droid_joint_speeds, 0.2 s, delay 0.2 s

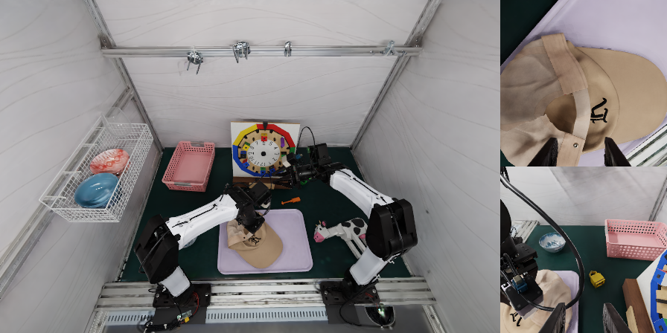R joints 20 99 77 -23 -67 -45, 346 -42 251, -1 97 -26, 100 1 1, 35. L joints -48 93 74 -58 2 -5, 214 47 123, 11 -18 -98, -68 -73 6, 37. Camera -121 64 881, 64 -1 -77, -2 -100 0

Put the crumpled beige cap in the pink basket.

[0.00, 0.00, 0.00, 0.00, 0.00, 0.00, 0.61, -0.01, 0.09, -0.20, 0.29, 0.00, -0.01, 0.59]
